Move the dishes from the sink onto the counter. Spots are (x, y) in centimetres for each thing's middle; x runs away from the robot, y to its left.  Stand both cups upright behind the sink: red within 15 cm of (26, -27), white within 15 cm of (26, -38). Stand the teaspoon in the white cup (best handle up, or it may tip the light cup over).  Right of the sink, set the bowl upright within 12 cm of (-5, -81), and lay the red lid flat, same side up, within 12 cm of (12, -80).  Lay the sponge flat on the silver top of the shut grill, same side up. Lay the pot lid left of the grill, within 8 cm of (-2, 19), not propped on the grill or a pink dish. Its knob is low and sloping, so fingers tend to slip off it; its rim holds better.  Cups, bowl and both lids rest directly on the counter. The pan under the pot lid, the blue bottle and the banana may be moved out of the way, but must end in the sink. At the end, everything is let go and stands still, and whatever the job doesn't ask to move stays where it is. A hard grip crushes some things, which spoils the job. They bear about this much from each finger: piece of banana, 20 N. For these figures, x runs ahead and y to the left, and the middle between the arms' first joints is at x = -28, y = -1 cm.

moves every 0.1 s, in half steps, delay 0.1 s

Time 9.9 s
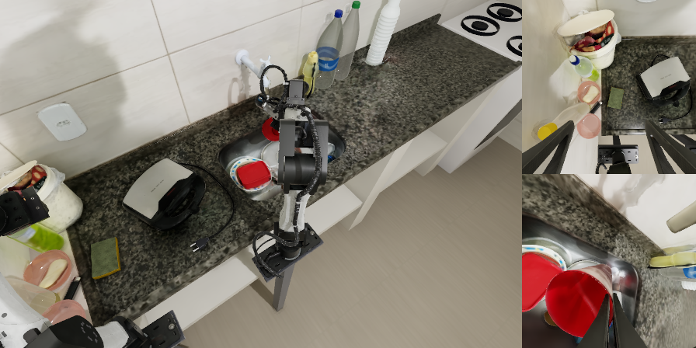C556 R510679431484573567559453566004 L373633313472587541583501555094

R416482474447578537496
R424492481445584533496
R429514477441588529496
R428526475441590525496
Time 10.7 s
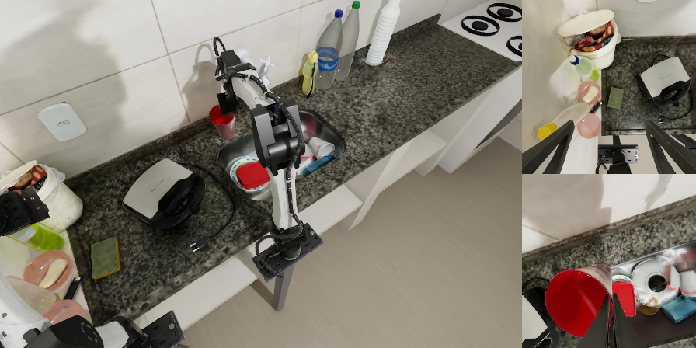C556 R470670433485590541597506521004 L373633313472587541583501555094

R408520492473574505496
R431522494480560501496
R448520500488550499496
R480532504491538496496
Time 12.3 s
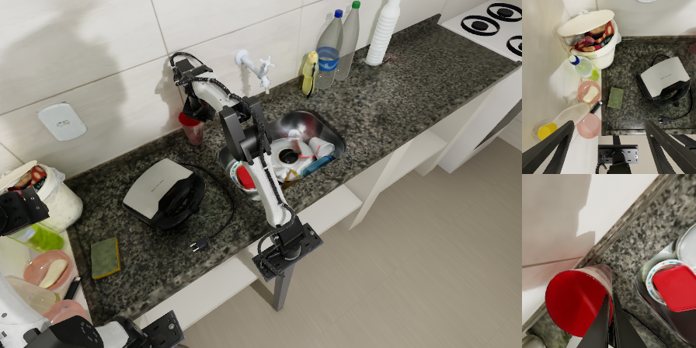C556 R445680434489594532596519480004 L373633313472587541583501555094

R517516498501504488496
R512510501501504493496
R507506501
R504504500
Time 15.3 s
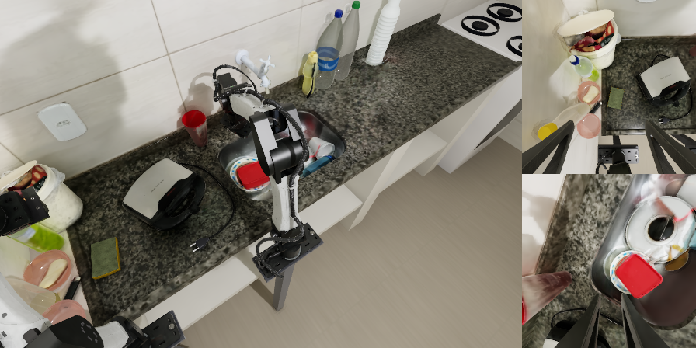C556 R483683420502593537584519449028 L373633313472587541583501555094

R633526550528534515505
R633526554530530514505
R630522562533526514500
R627522564533520514500
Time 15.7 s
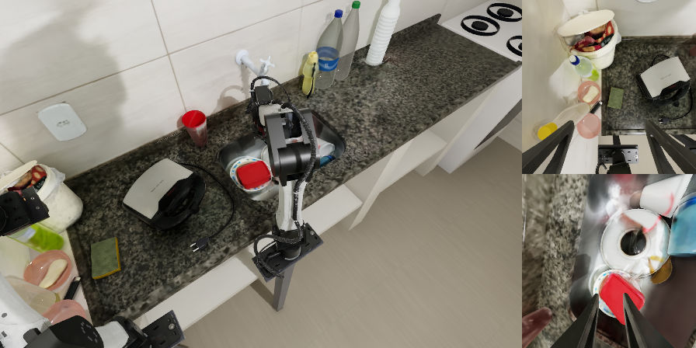C556 R508693423508590542570525433032 L373633313472587541583501555094

R625526565533518512500
R627538564532514510500
R628552554530514509500
R632554548530514509500
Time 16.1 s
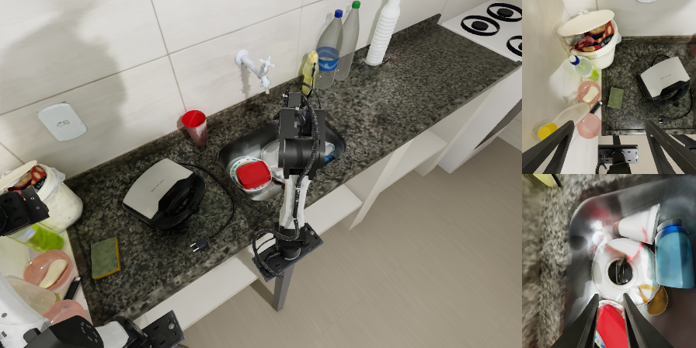C556 R531700429513585551557536426032 L373633313472587541583501555094

R627550539529514507500
R622548533528512506500
R589532527523506506500
R562522524520502503500
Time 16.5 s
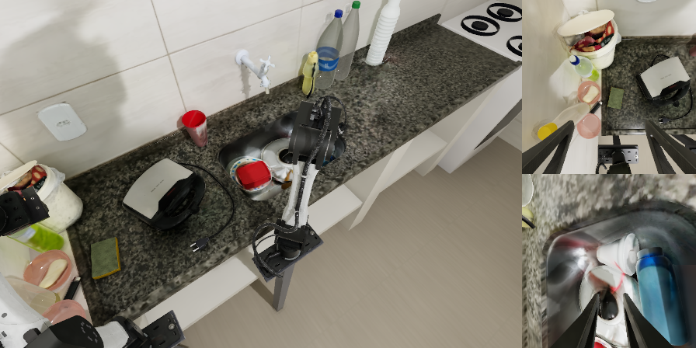C556 R553712431517581555545544422032 L373633313472587541583501555094

R531504524517498502500
R518498525514496501500
R510496519510494502500
R510496515508494502500
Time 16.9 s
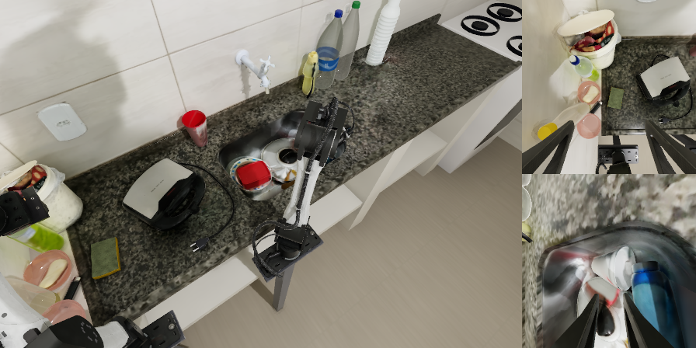C556 R559714432518579559543548423032 L373633313472587541583501555094

R509496513508496502500
R509496513507496501500
R507496512507496501500
R506498511505496502500
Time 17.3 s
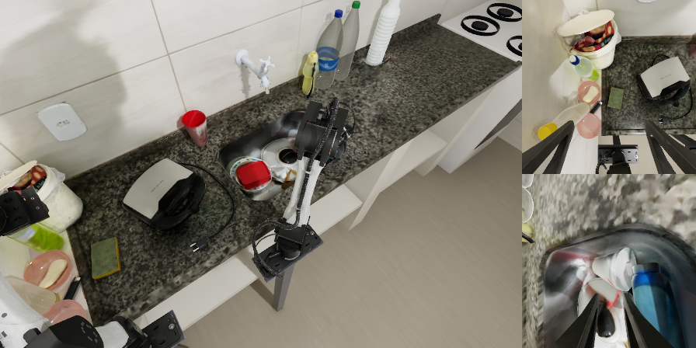C556 R559714432518578560543548424032 L373633313472587541583501555094

R506498511505496502500
R505496509
R503492510
R502492508
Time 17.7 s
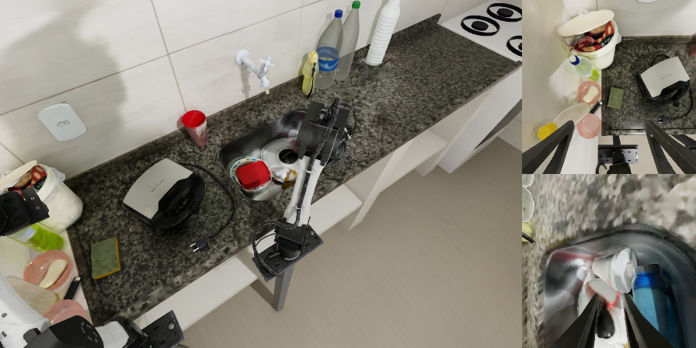C556 R559715433516578561543550425032 L373633313472587541583501555094

R502492508
R503492505
R503494505
R501496502
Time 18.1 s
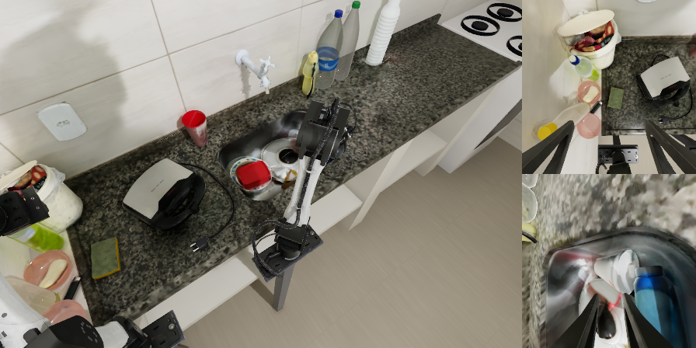C556 R559714433516577562544551426032 L373633313472587541583501555094

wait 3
R502512508
R503524514
R506534520
R504538520
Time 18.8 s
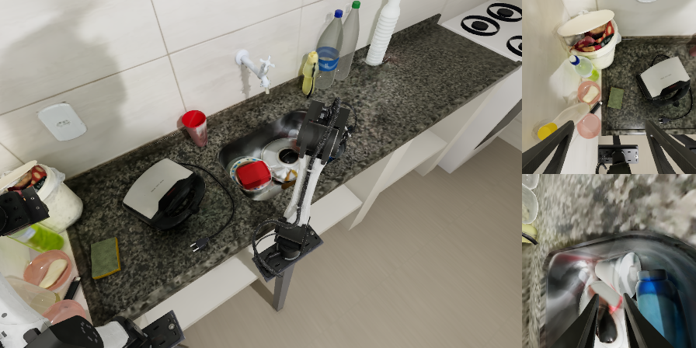C556 R560716435516577562544551426032 L373633313472587541583501555094

R503532523
R503528528
R504526525
R502528521
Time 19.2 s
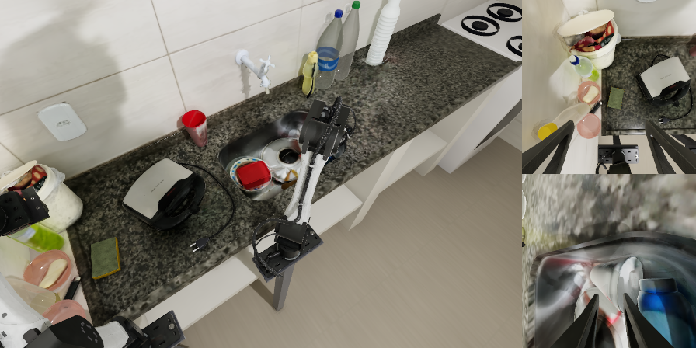C556 R562721438516577562544551426032 L373633313472587541583501555094

R501520511
R498512505
R499506503
R497506504
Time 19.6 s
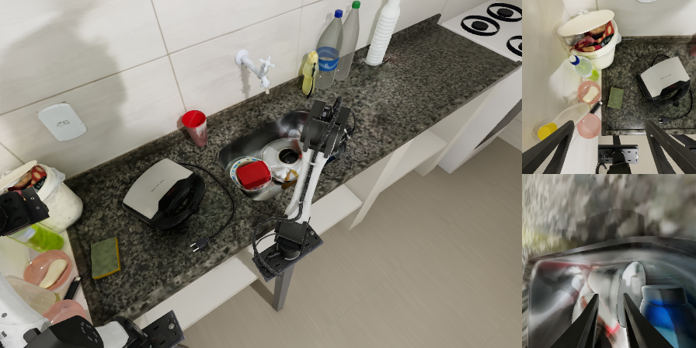C556 R562724440516577562544551426032 L373633313472587541583501555094

R496506502
R498508501
R497508499498502501468
R497508499498502501468
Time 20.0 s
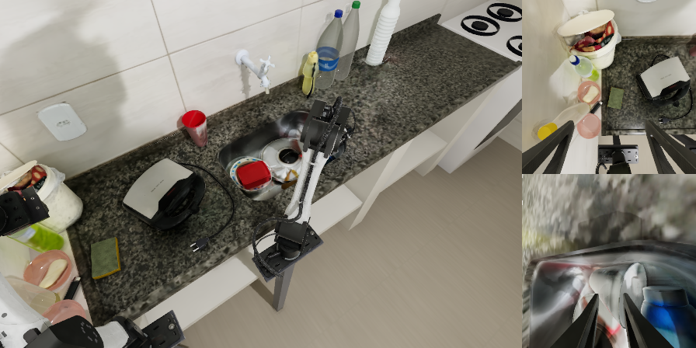C556 R562723441516576563544551426024 L373633313472587541583501555094

R496508497497502499486
R499524480488506499488
R501530472487506500489
R503530471487506500490
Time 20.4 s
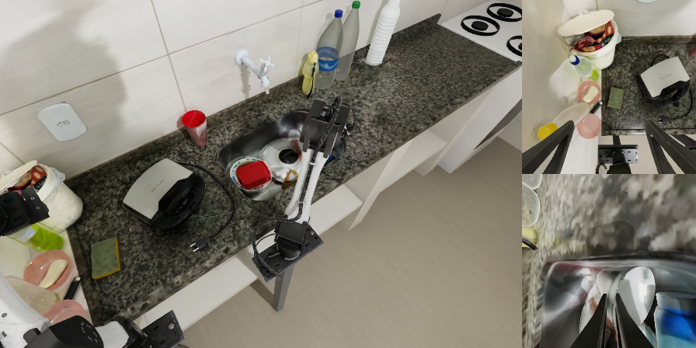C556 R562720444514573567546556430011 L373633313472587541583501555094

R503530471487506500490
R501530472487506500490
R502530474487506500490
R497518477482506500490
R492508481480506501490
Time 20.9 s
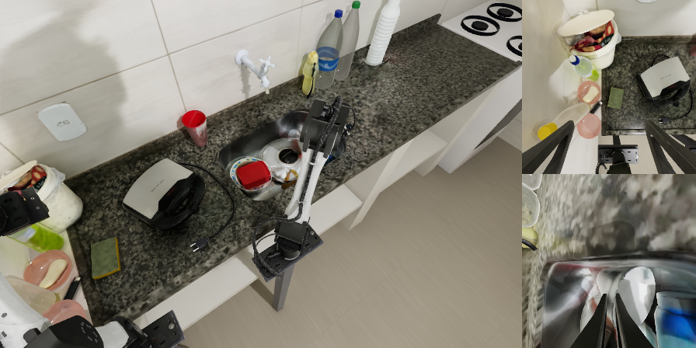C556 R562720444514573567545556430011 L373633313472587541583501555094

R490492489480506501490
R487478498483504502490
R484466499486504503490
R481454499487502505490
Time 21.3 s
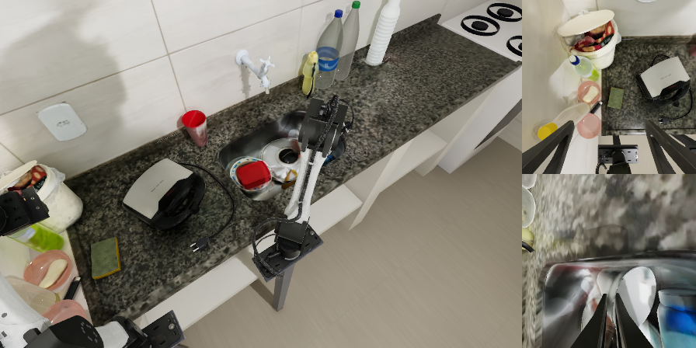C556 R561719446516576563544552427011 L373633313472587541583501555094

R480432504488502504491
R480412509492500502493
R480390513
R476360527505496504500
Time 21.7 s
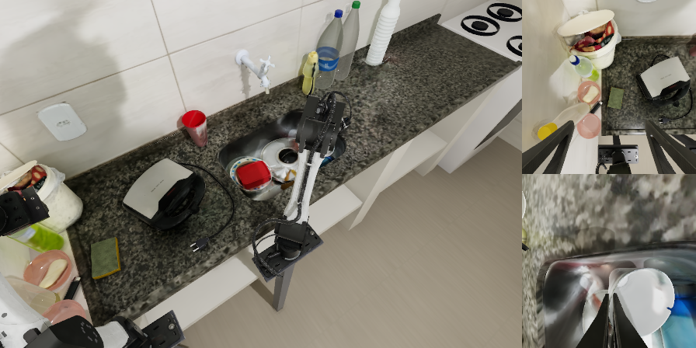C556 R559716444517582554542544420005 L373633313472587541583501555094

R479326543517496502500
R483304554525494500496
R485322549527494499496
R486346541527494499496
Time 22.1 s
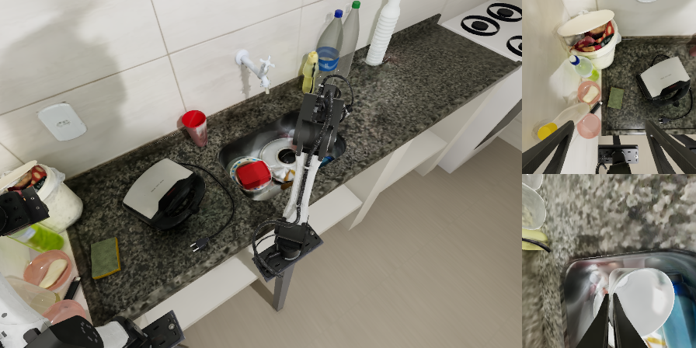C556 R558701447518583552542542419005 L373633313472587541583501555094

R483384532523494501496
R483404527522494502496
R484410529522494502496
R484408533525494500496
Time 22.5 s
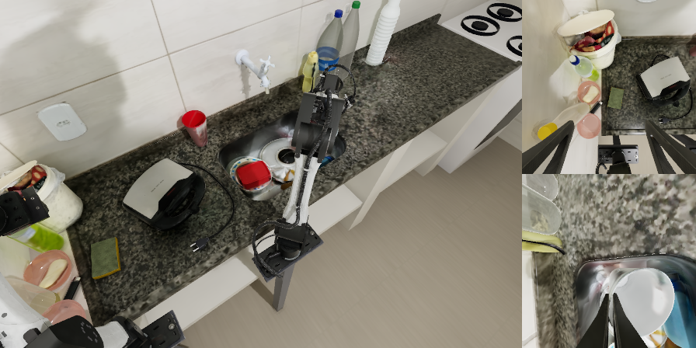C556 R558695447518584552542541419005 L373633313472587541583501555094

R486408537528494501496
R486408537528494501496
R486408537528492501496
R486408537528492501496
